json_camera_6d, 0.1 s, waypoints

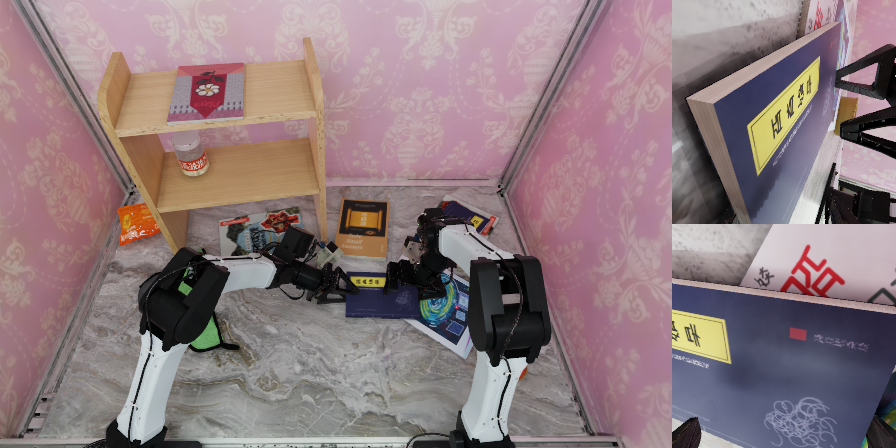R 164 168 949, -33 61 72, 94 20 27, 89. L 32 170 952, 88 40 25, 44 -50 -75, 49. Camera 877, 0 -63 -78
{"right": {"position": [0.164, 0.168, 0.949], "rotation": [-0.021, -0.767, 0.641, 0.942, 0.199, 0.269], "gripper": 0.089}, "left": {"position": [0.032, 0.170, 0.952], "rotation": [0.174, -0.769, 0.615, 0.443, -0.497, -0.746], "gripper": 0.049}}

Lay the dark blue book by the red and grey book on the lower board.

{"right": {"position": [0.164, 0.167, 0.949], "rotation": [-0.023, -0.774, 0.633, 0.941, 0.198, 0.276], "gripper": 0.089}, "left": {"position": [0.041, 0.179, 0.958], "rotation": [0.175, -0.758, 0.628, 0.456, -0.503, -0.734], "gripper": 0.050}}
